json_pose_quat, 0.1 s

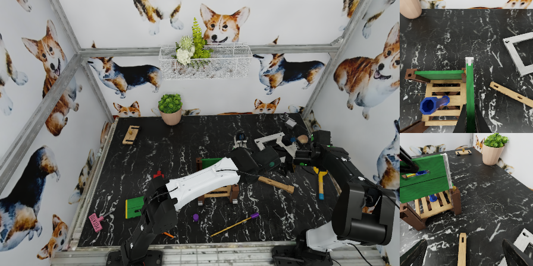R 327 -235 184, 38 82 -43, 91 -42 0, 94. L 292 -84 216, 70 1 -71, 1 -100 0, 8. Camera -130 61 891, 64 -1 -76, -3 -100 -1
{"right": {"position": [0.327, -0.235, 0.184], "rotation": [0.286, -0.712, -0.454, -0.452], "gripper": 0.094}, "left": {"position": [0.292, -0.084, 0.216], "rotation": [0.002, -0.926, -0.005, -0.379], "gripper": 0.008}}

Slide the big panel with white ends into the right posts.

{"right": {"rotation": [0.287, -0.713, -0.454, -0.451]}, "left": {"position": [0.292, -0.084, 0.210], "rotation": [0.002, -0.927, -0.003, -0.376], "gripper": 0.000}}
